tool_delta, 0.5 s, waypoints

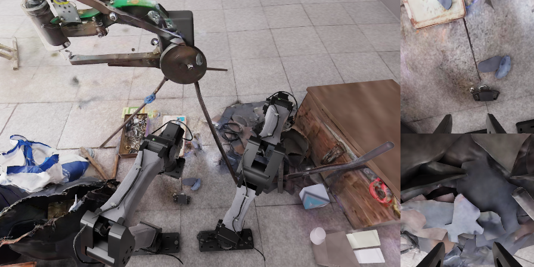R 262 796 470, 9 100 3, 47 -1 -88, 56. L -115 753 326, 2 99 15, 97 2 -26, 40. Camera 901, -1 84 55, 100 2 0

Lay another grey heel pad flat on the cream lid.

R403547441527524411499 L513585558501505523499
